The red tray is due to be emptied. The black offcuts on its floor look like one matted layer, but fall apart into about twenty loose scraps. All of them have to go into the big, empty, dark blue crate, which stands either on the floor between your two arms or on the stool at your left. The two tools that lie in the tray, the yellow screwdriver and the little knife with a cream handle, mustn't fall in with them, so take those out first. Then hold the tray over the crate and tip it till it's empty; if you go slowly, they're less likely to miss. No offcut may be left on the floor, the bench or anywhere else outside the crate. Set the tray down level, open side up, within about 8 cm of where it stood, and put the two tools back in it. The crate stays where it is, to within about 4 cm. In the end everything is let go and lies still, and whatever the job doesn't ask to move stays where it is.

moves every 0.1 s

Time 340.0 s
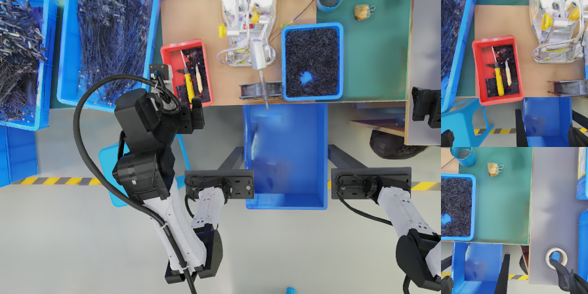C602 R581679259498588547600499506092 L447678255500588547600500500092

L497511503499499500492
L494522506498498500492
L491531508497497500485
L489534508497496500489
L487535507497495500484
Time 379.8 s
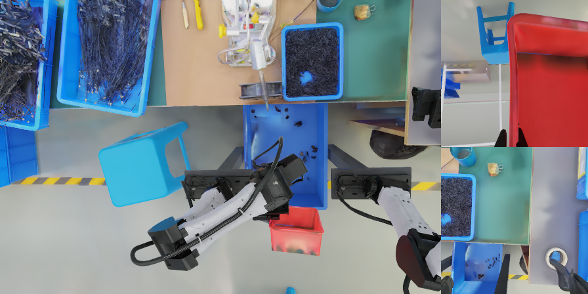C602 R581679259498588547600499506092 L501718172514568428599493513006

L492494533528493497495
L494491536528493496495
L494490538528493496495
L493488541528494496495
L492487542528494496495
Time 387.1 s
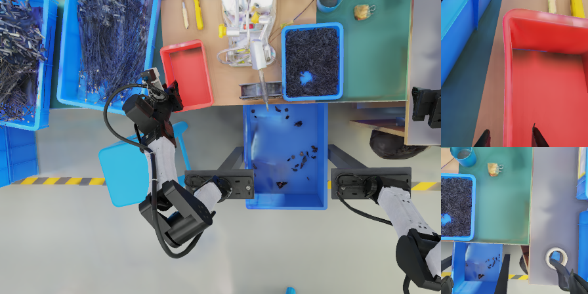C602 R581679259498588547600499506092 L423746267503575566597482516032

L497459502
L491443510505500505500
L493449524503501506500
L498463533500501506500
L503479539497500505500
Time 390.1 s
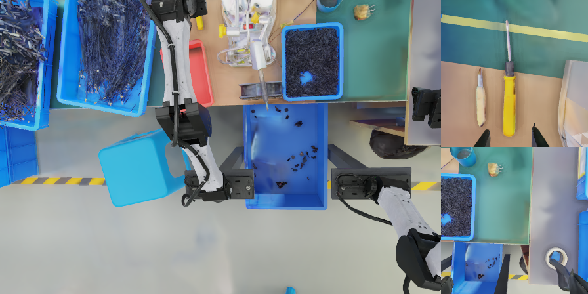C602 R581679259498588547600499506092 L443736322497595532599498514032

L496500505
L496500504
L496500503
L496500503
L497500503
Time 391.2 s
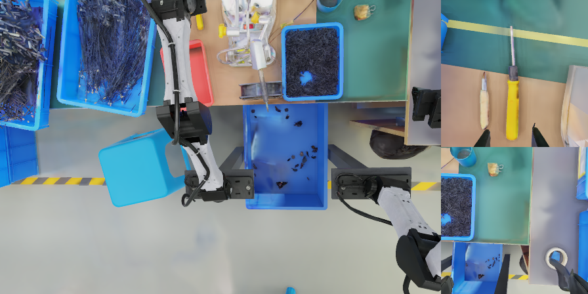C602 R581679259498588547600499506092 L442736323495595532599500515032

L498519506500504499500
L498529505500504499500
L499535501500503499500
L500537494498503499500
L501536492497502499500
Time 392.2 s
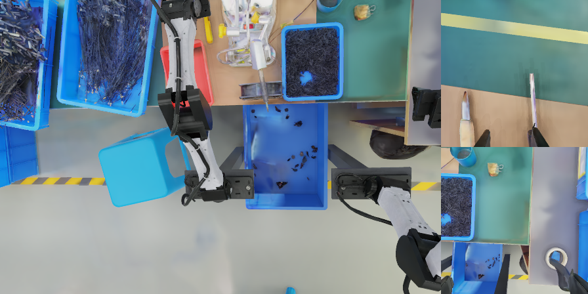C602 R581679259498588547600499506092 L442752326495594533599501514032

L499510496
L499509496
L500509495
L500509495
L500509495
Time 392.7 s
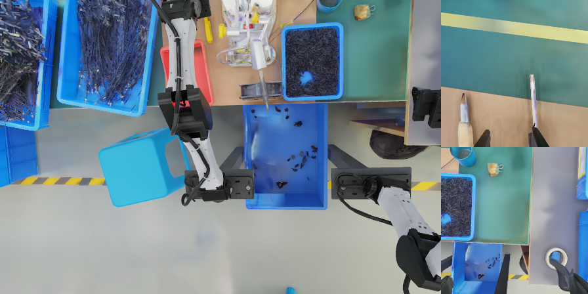C602 R581679259498588547600499506092 L442753326495594533599501514032

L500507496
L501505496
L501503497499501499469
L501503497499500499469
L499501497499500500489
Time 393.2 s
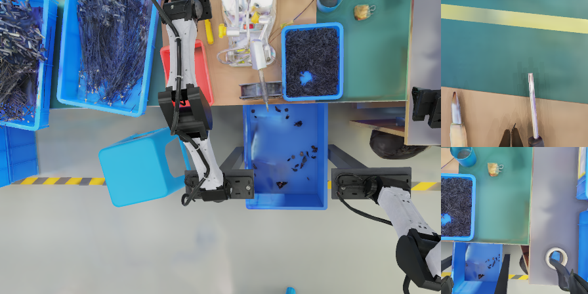C602 R581679259498588547600499506092 L442755325496595532599500512000

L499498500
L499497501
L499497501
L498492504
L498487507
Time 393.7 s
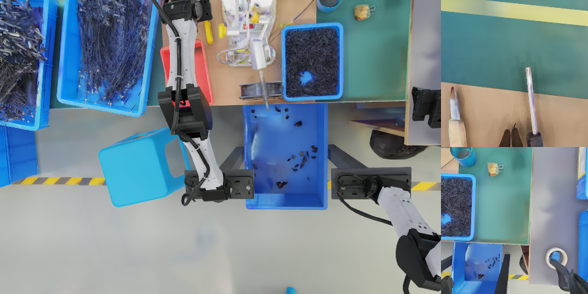C602 R581679259498588547600499506092 L442755324496595530599500512000

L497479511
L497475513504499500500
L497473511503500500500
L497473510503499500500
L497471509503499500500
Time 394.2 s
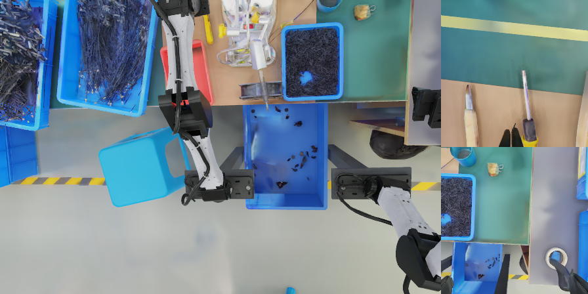C602 R581679259498588547600499506092 L442747325497596529599500512000

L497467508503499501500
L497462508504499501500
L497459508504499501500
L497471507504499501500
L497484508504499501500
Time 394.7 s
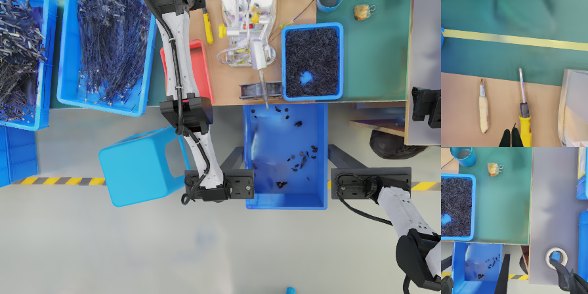C602 R581679259498588547600499506092 L442734326497595530599500512000

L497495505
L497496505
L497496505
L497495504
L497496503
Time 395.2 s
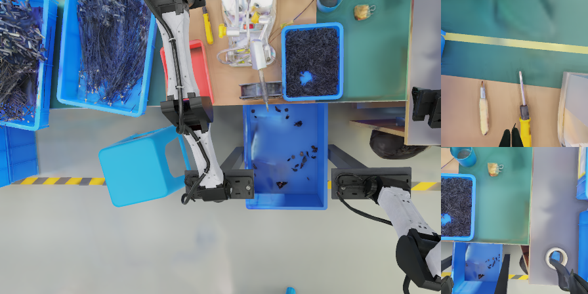C602 R581679259498588547600499506092 L442734327496595531599500511000

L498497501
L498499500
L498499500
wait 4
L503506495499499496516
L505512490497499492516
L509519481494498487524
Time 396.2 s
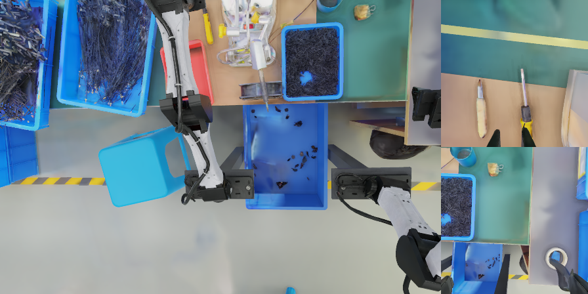C602 R581679259498588547600499506092 L442740325499596527599497513019

L512513479495497484514
L516510480497497486507
L518505484500498488500
L516498488502499492500
L514497491503500495500
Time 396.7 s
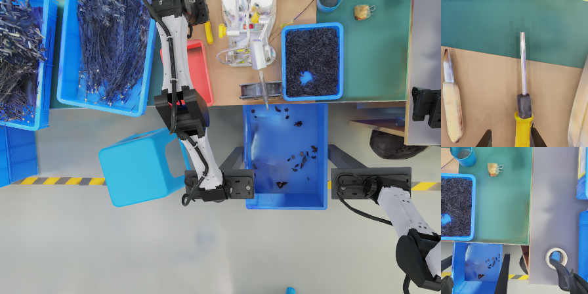C602 R581679259498588547600499506092 L445751318511597519597485517029

L512497494503500497500
L511497494503500497500
L510494496503500498500
L509495497
L509498497
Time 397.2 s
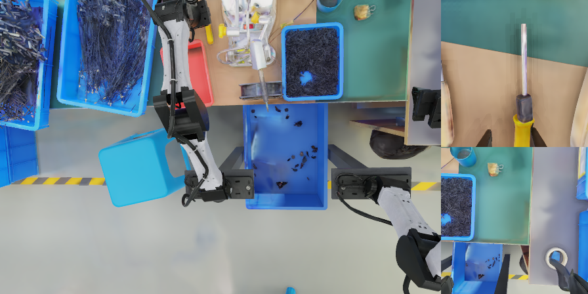C602 R581679259498588547600499506092 L446754317513597522597483518029

L508501497
L508504497
L507505496
L507506496
L506508496
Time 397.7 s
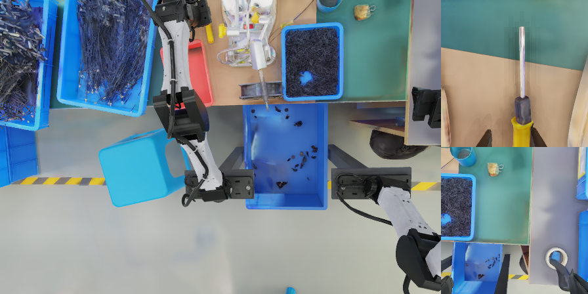C602 R581679259498588547600499506092 L446754318513596524597482518029

L506508495
L507509495
L507508494
L507508494
L507509494497501500500
L507508494497501500500
L504508494
L505508494
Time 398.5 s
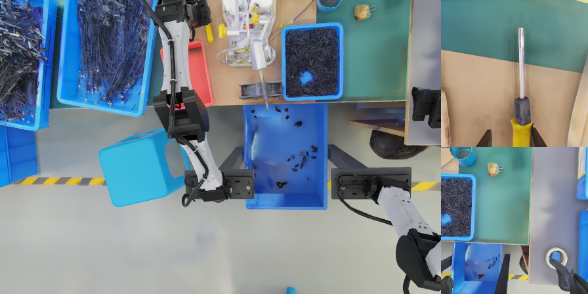C602 R581679259498588547600499506092 L446754318513596525597482518029

L505508494
L505508494497501499500
L505508494497501499500
L504508494497501499500
L504508494497501500500
L504508494497501500500
L504508494497501500500
L504508494497501500500
L504508494497501500500
L505502496497501500505
L506496498497501500505
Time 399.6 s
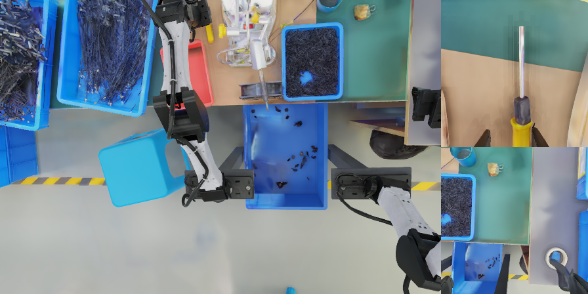C602 R581679259498588547600499506092 L446754318514596525597482518031

L508497497
L509496502
L507495503
L504497502
L502498502
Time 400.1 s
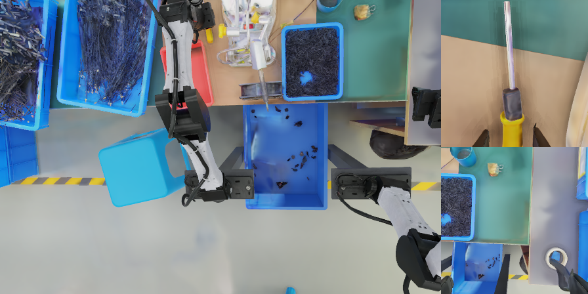C602 R581679259498588547600499506092 L449756316514597521597482518033

L501498503
L501499503
L501499502
L501499502
L501499502
L501499502
L501499502
hold
L501499502
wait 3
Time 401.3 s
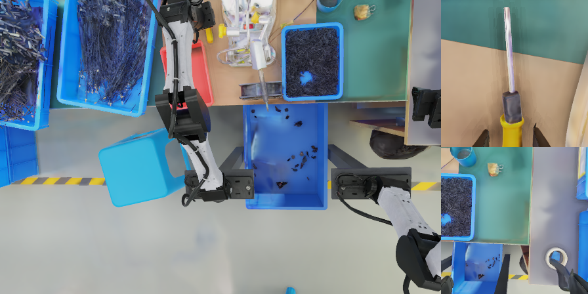C602 R581679259498588547600499506092 L449756316514597522597482518033

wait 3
L501500501500501500495
L501501501500501500495
L501501501500500499469
L500501501500500499471
L500501501500500499483
